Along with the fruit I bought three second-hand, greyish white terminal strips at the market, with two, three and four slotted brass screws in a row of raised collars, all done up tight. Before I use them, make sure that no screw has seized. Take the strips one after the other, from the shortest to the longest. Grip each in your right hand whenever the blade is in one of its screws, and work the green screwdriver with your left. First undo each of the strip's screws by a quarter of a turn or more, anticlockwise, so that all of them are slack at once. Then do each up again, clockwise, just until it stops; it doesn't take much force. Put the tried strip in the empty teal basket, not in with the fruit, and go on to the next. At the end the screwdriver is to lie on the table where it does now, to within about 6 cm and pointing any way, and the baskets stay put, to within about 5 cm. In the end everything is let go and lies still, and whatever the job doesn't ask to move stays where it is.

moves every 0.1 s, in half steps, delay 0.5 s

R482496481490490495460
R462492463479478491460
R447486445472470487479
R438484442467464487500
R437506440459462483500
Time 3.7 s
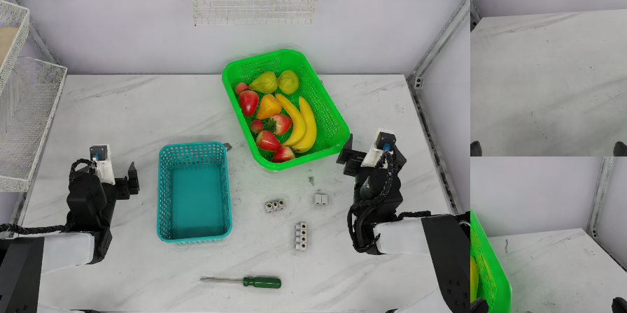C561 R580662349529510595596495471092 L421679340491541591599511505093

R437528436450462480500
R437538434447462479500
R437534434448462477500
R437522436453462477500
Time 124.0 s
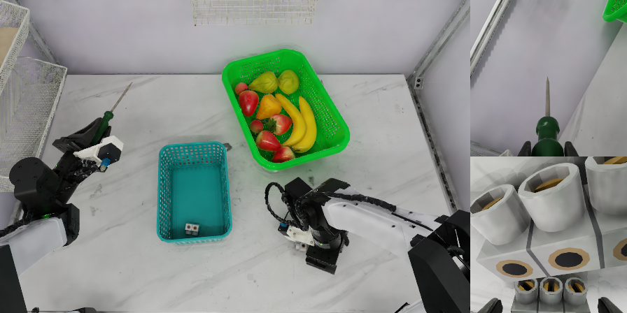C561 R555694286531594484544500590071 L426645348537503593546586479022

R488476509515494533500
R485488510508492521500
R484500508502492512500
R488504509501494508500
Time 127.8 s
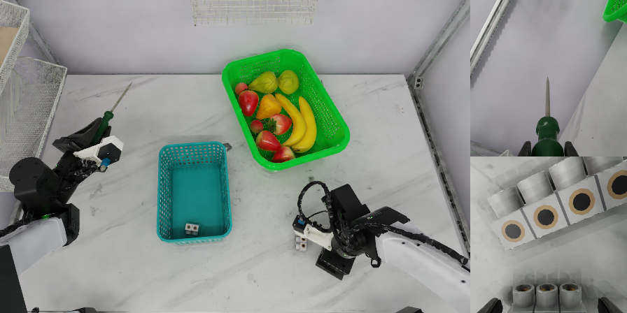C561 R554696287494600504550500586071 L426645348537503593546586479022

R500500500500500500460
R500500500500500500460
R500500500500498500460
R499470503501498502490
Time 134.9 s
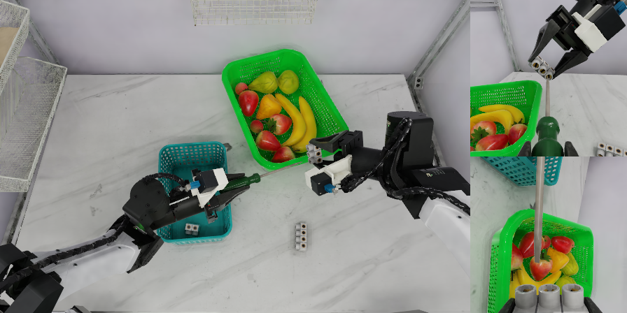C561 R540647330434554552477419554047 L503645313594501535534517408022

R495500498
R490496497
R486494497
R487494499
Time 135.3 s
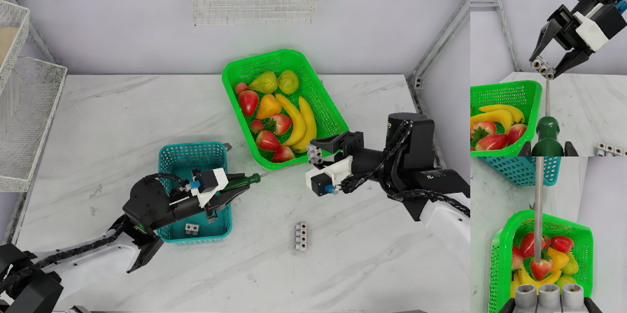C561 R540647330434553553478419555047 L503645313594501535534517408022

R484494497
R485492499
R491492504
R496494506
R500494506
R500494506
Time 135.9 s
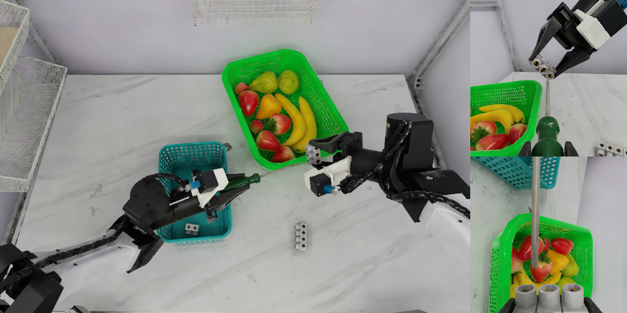C561 R539646329433553552479419555047 L503645313594501535534517408022

R498494507
R498494507
R500492504
R500492506
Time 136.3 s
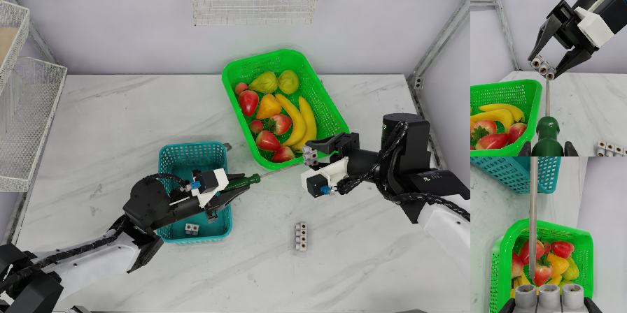C561 R537646329433553551479420556047 L503645313594502535534517408022

R500492504
R499494503
hold
hold
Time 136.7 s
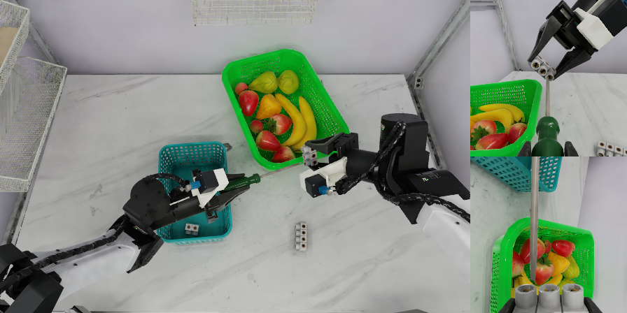C561 R537646329434554552478420556047 L503645313594502535534517408022

hold
hold
R494502496
R489502493498496501490
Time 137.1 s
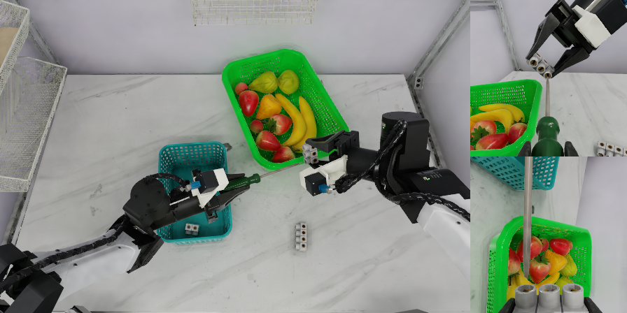C561 R537645330434554553478419555047 L503645313594502535534517408022

R485502493
R485502493500494500490
R486502492
R492502497
R497502497
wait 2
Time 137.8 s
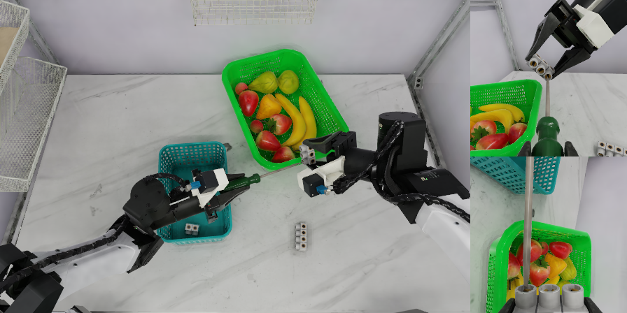C561 R535645329433554552478419555047 L503645313594502535534517408022

R501500497 L500500500454500481490
R502500495 L500500500409500464490
R502500493 L500500500372500450490
R503498490 L500500500354500442490
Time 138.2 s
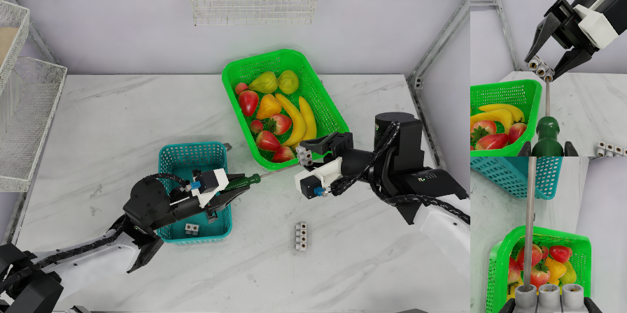C561 R534645328433554551477419554047 L503645313594502535534517408022

R503498490 L500500500344500439490
R503498490 L499500498339502437490
R503498490 L499502498337502435490
R503498490 L499502498337502435490
R502496493 L499502498337502435490
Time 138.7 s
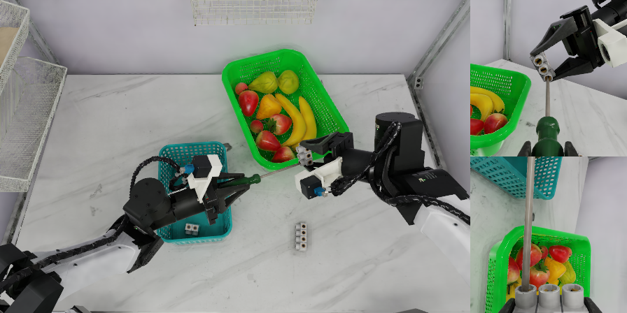C561 R534645328433553551477419554047 L503645313593501536535476409022

R502496493 L499502498337502435490
R500498494 L499502498370502449490
R500500496 L499502498405502463490
R502502495 L499502498442502477490
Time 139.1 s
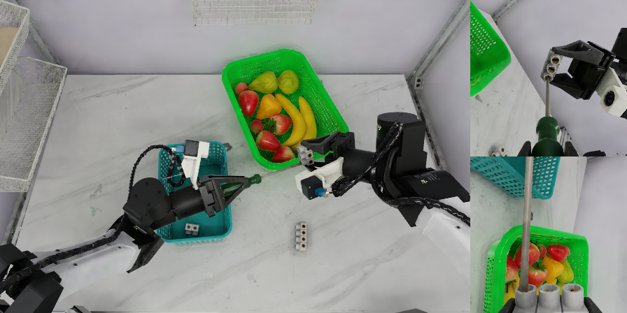C561 R534644328433553552477418553047 L503645314593500537515409462022

R505502496 L499502498467502487490
R523502504496506500490 L499502498483502494490
R536504510496510500490 L499502498490502495490
R544504514496512500490 L499502498493502498490
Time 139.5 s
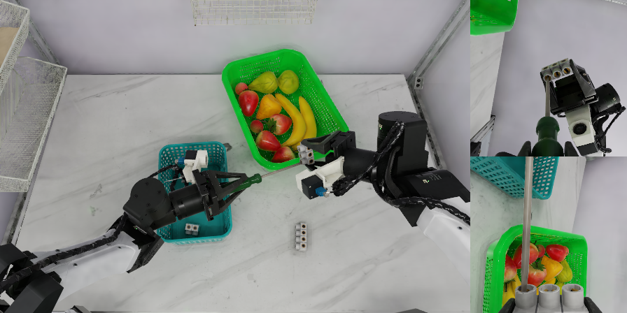C561 R534643328433553552477418553047 L503645314592501538490404527022

R542502514496512501490
R526502507498506501490
R514502503
R506504500
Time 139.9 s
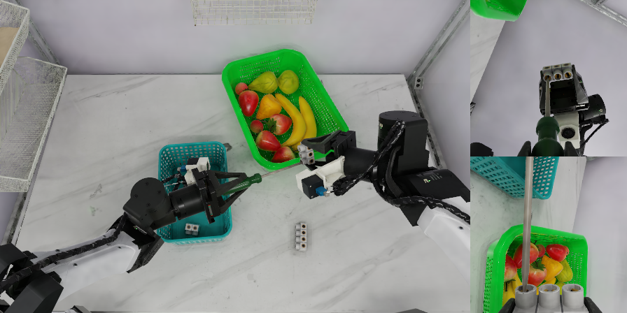C561 R536643328434553553478419554047 L503645314593501538485409538022

R504504499
R504508499483500496490 L502502499542500516490
R504512500470500490490 L500500500585500534490
R504516500460500485490 L500500500623500548490
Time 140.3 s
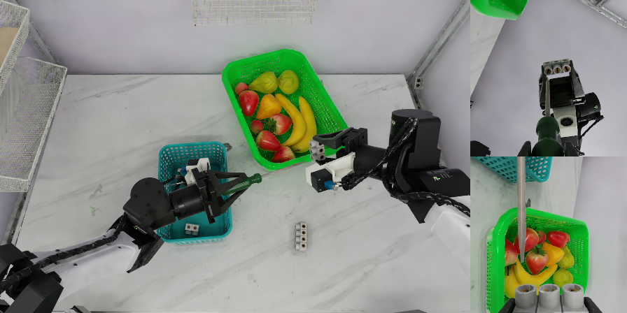C561 R540643330437554556480419555047 L503645314593501538484410540022

R504532494452500480490 L499500503643500555490
R507548485445500478490 L500500500652500558490
R504552477442498477490 L500500500657500560490
R507552474441498475490 L500500500660500562490
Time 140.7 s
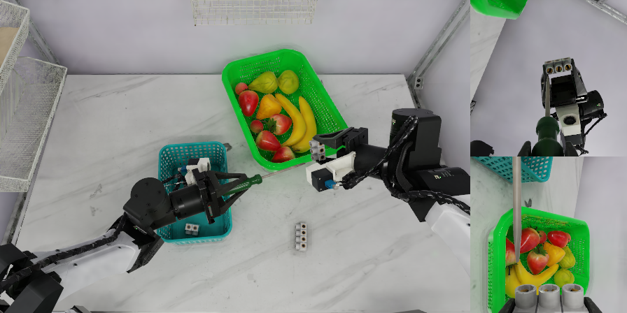C561 R540641331437556554480421558047 L503645313593501537489405529022

R508550469441498475490 L499500503662500561490
R507546467440498476490 L499500503662498561490
R508546465440498476490 L499498503663500563490
R507546463438498476490 L500498500663500563490
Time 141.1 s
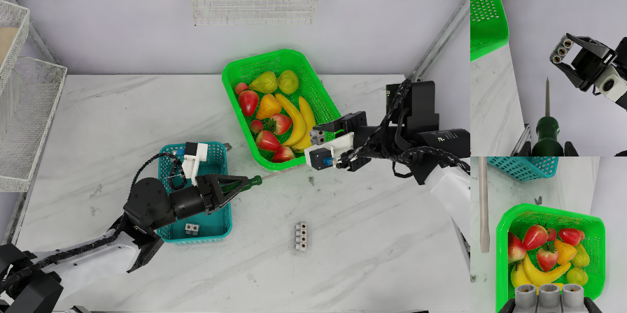C561 R541640334441568545476433570047 L503645313593501536511405472022

R510546460437498475490 L499500503663498563490
R510540458448498481490 L500498500619500545490
R511536455460500485490 L499498503577498529490
R512528453470500490490 L499498503542498514490
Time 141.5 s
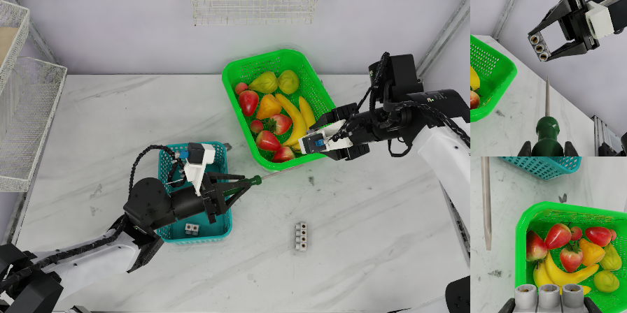C561 R540642336449582526471455584047 L503645313594501535533464413022

R509522462478500493490 L499498503522498509490
R506520470483500494490 L497498503514498503490
R503518475485500495490 L499498503510498503490
R503518480487500494490
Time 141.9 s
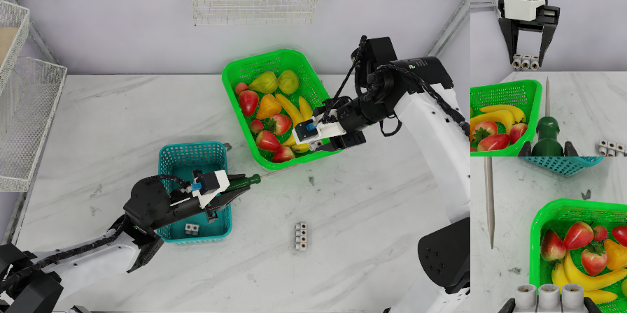C561 R540645336455588511468472590047 L504645313594502534533524409022

R503516484490500497490
R503514490493500498490 L497498503
R502512495
R501508497
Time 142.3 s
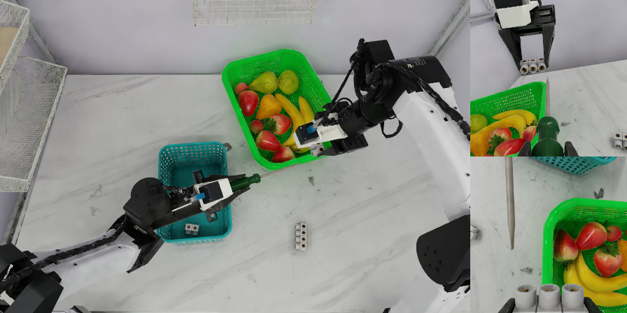C561 R541646334456590507467477592047 L504645313594502534531537412022

R500506500
hold
hold
hold
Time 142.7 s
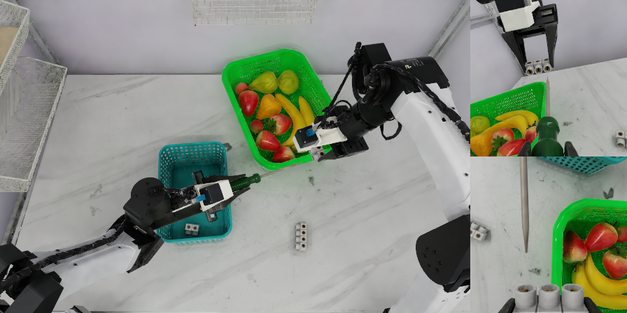C561 R541647331458591503467482592047 L504645313594502534531539413022

hold
R494502496
R489502489
R488500485
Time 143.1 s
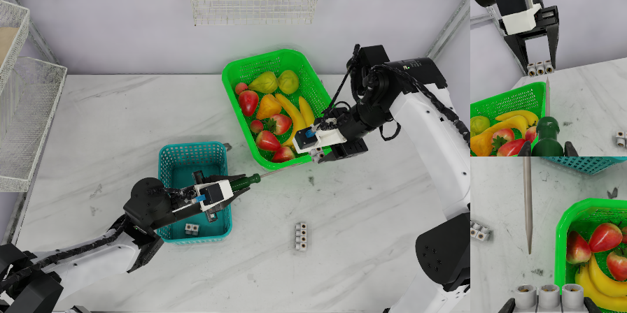C561 R541648331458591502467483593047 L504645313594502534531539413022

R486490486
R488482490509500501490
R488476490511500502490
R487474488511500502490
R489476489510500503490
R494476496510500503490
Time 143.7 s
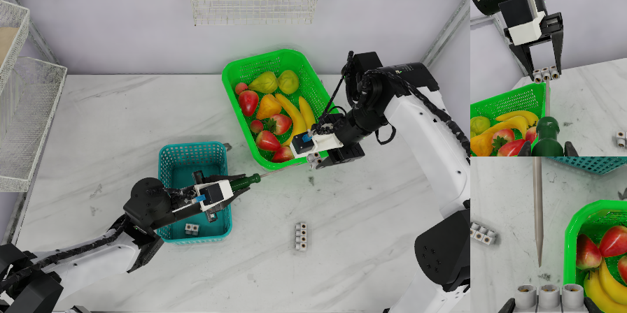C561 R540651329459591498467487593047 L504645313594502534531539413022

R497476499509500501490
R497476499509500501490
R497476499509500501490
R498476501510500503490
